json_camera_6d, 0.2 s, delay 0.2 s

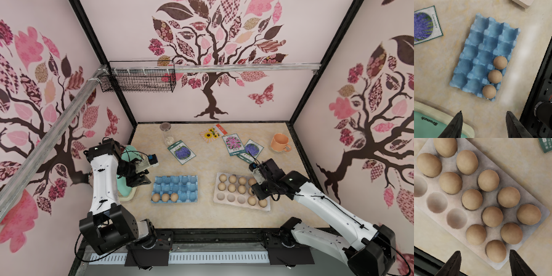R 238 239 780, -17 37 91, 86 -39 32, 53. L -264 173 735, 42 45 79, 38 70 -61, 50. Camera 888, -1 -64 -77
{"right": {"position": [0.238, 0.239, 0.780], "rotation": [-0.472, -0.845, 0.250, 0.864, -0.389, 0.318], "gripper": 0.053}, "left": {"position": [-0.264, 0.173, 0.735], "rotation": [0.822, -0.555, -0.127, 0.379, 0.700, -0.606], "gripper": 0.050}}

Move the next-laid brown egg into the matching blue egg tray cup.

{"right": {"position": [0.237, 0.268, 0.788], "rotation": [-0.524, -0.804, 0.280, 0.836, -0.423, 0.350], "gripper": 0.053}, "left": {"position": [-0.260, 0.171, 0.732], "rotation": [0.813, -0.561, -0.160, 0.370, 0.707, -0.603], "gripper": 0.049}}
